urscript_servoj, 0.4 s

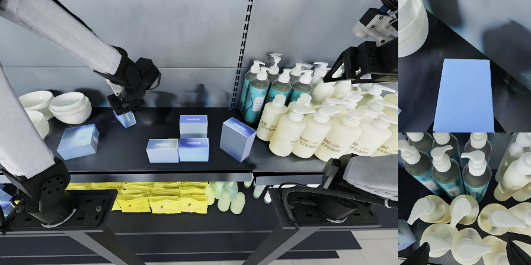R joints -34 51 60 -67 -26 -28, 213 -361 244, 66 10 -75, 7 -100 -7, 76. L joints -27 99 51 -24 -47 -63, 352 273 72, 53 56 -64, 71 -70 -2, 40. Camera -165 3 404, 75 -2 -66, -2 -100 1
servoj([-0.5937, 0.8873, 1.0544, -1.1640, -0.4617, -0.4909]) # right
rq_move(43) # right
servoj([-0.4635, 1.7230, 0.8959, -0.4127, -0.8195, -1.0919]) # left
rq_move(144) # left

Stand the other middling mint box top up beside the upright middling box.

rq_move(46) # right
servoj([-0.4731, 1.6919, 0.9294, -0.4643, -0.7921, -1.0867]) # left
rq_move(158) # left
